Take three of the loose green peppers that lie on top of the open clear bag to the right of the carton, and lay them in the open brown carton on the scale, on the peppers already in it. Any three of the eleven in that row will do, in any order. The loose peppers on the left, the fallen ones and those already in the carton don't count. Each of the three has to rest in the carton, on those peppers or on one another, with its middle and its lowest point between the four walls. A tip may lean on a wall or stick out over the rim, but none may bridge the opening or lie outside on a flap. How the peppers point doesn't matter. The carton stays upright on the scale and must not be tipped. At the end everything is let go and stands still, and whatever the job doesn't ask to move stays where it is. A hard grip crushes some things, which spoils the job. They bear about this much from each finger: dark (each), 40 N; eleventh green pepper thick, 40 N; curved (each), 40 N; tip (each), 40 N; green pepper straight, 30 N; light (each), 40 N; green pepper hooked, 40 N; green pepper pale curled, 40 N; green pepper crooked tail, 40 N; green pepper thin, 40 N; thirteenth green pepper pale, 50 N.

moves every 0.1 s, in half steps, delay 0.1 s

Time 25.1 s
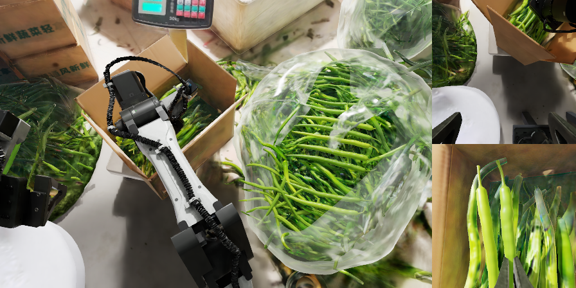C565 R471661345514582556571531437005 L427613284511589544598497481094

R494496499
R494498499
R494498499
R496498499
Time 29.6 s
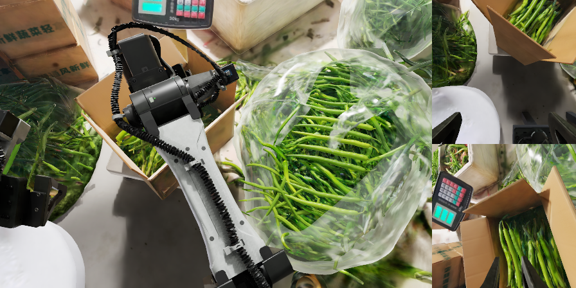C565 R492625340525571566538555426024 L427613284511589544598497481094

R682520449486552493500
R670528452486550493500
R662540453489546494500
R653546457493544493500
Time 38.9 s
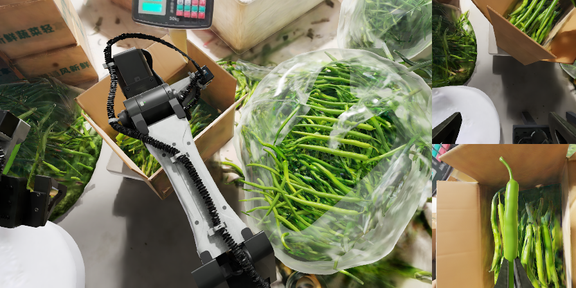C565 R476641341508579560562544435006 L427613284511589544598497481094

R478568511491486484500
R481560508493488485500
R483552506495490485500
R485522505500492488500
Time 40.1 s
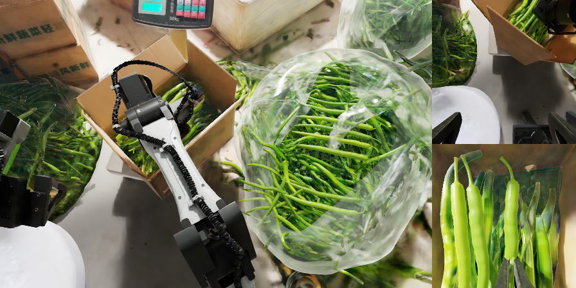C565 R475665341517586548571524433006 L427613284511589544598497481094

R487470505508496500500
R491474506507498503500
R495480505505500503500
R501486504
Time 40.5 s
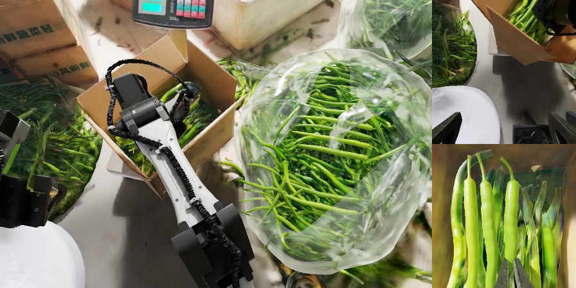C565 R473663341516585551573525436006 L427613284511589544598497481094

R503490504
R504494501
R504494501
R504496499
R502496500
R500496500
R500496500
R500496498
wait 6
R500496500500500500520
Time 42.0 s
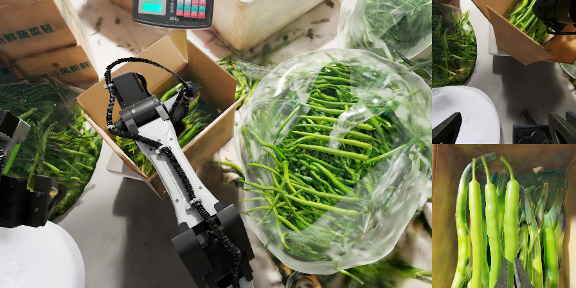C565 R473662342515584551572526436006 L427613284511589544598497481094

R500496500502500500520
R500496500502500500511
hold
R502496500
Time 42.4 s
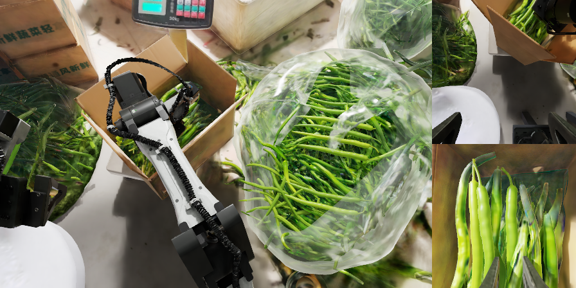C565 R473662342516585551572525436025 L427613284511589544598497481094

R502496502
R500474500505502505500
R496452499510504510500
R493424495518508517500
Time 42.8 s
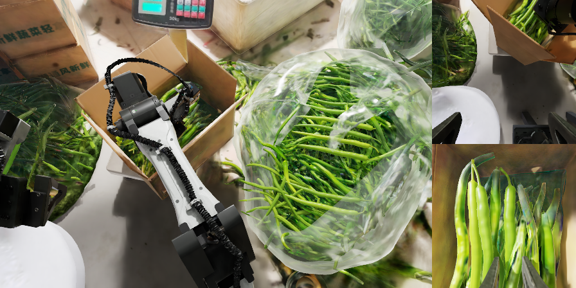C565 R473661341515584551572526436025 L427613284511589544598497481094

R493404493521512522500
R488382492528514527500
R484370493532516528500
R484364483534518528514
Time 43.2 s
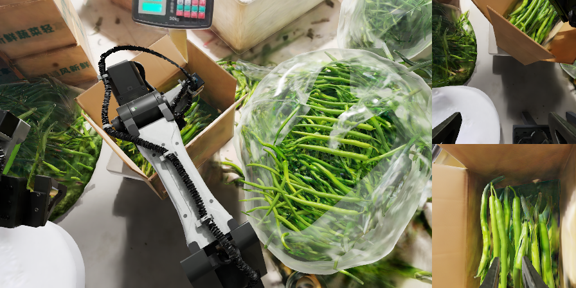C565 R474644340511580560566539436025 L427613284511589544598497481094

R487360478536520527514
R501378465531518522511
R518394456526516519500
R529428451519512513505
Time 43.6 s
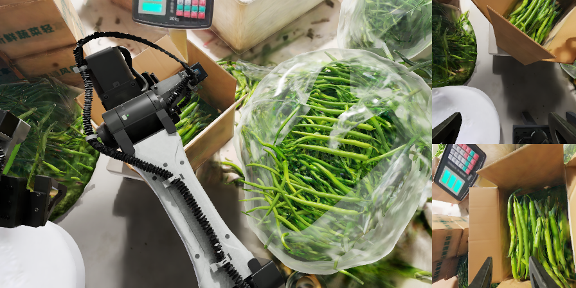C565 R473622334506569572555558439042 L427613284511589544598497481094

R529448453514510507500
R520470465509506504505
R511484475505504503500
R502498491
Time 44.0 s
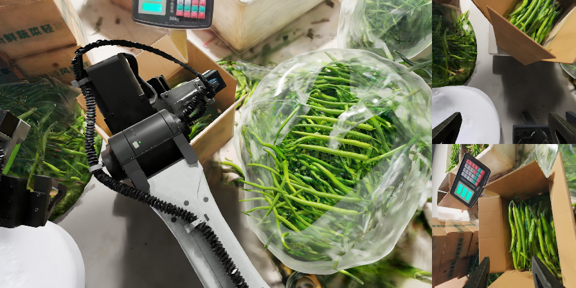C565 R480612325508565576550563441048 L427613284511589544598497481094

R494506501
R491508506
R491508506
R491508506
R491508506
R491506506
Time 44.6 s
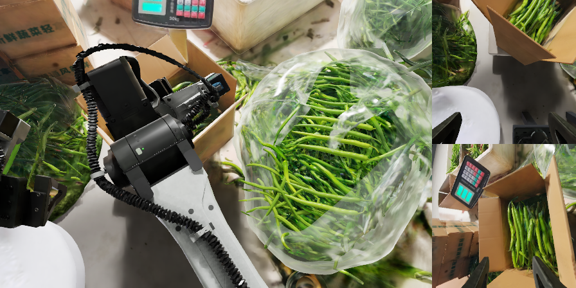C565 R480611324508565576550563441049 L427613284511589544598497481094

R491504506
R495506507
R497506505
R497508505
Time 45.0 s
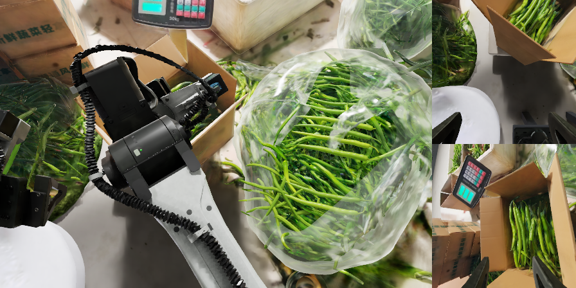C565 R480611324507564576549565441049 L427613284511589544598497481094

R499508504
R498508502
R498508502
R498508502
R498508502
R498508502
R498508502
R498508502
R498506502
R500504502
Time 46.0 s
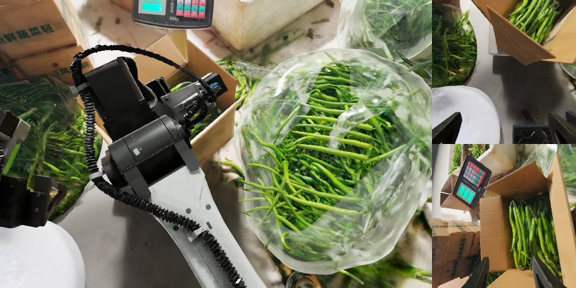C565 R479611324507564576549564441049 L427613284511589544598497481094

hold
hold
hold
hold
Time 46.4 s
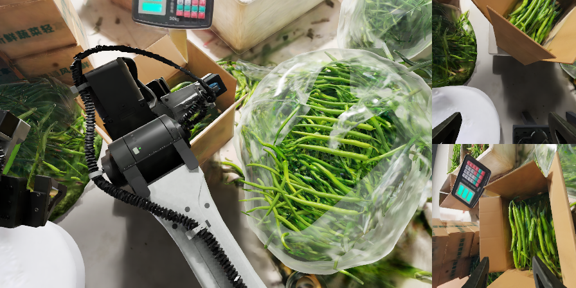C565 R479612324508564576549564441049 L427613284511589544598497481094

hold
hold
hold
hold
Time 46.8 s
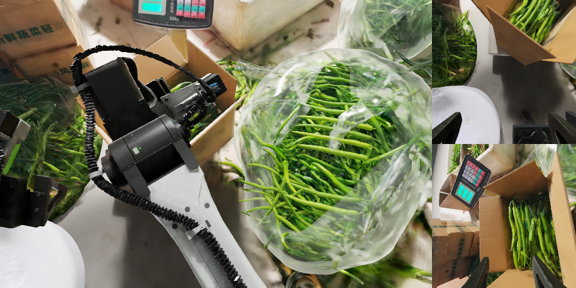C565 R479612324508564576549564441049 L427613284511589544598497481094

hold
hold
hold
hold
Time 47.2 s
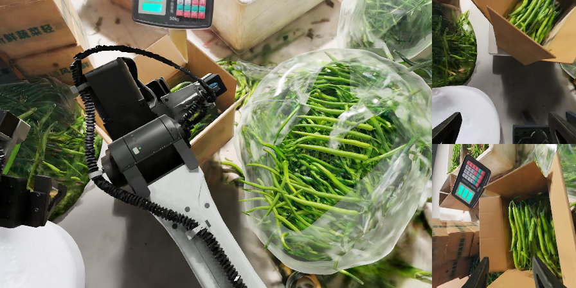C565 R479612324508564576549564441049 L427613284511589544598497481094

hold
hold
hold
hold
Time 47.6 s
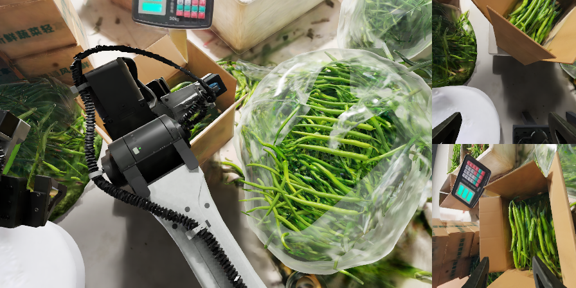C565 R479612324508564576549564441049 L427613284511589544598497481094

done
